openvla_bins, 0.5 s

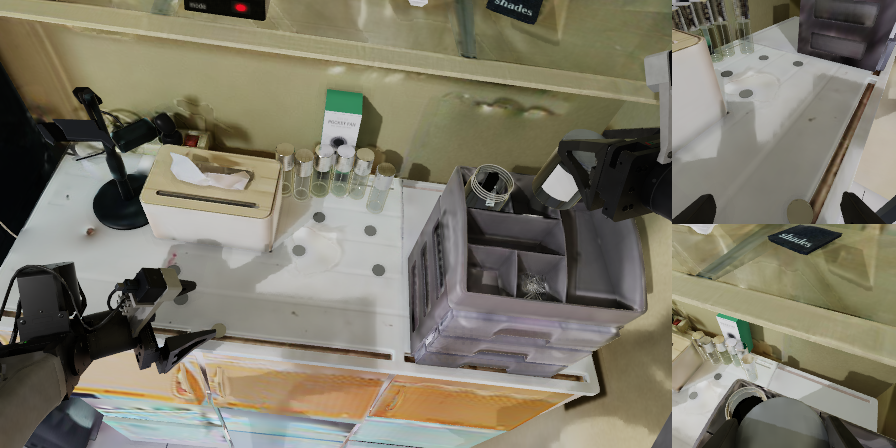R 265 -82 478, -32 -50 80, 95 -21 24, 54. L -199 123 660, 80 -15 58, 47 75 -46, 79. Camera 698, 12 -55 -82

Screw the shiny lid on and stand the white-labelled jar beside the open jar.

125 137 154 128 127 126 35 128 128 128 128 128 128 222
